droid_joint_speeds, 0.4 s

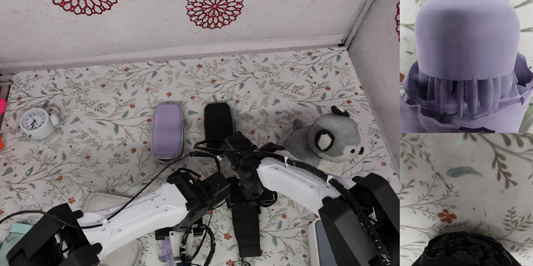R joints 27 103 57 -44 -3 26, 260 -162 19, 1 5 -100, 3 -100 -5, 63. L joints -58 121 85 -62 -6 119, 201 16 26, 1 19 -98, -5 98 19, 60. Camera 21 -40 833, 48 -3 -88, -8 -100 -1

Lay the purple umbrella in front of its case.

[0.00, 0.00, 0.00, 0.00, 0.00, 0.00, 0.65, 0.00, 0.00, -0.01, 0.01, 0.00, 0.00, 0.65]
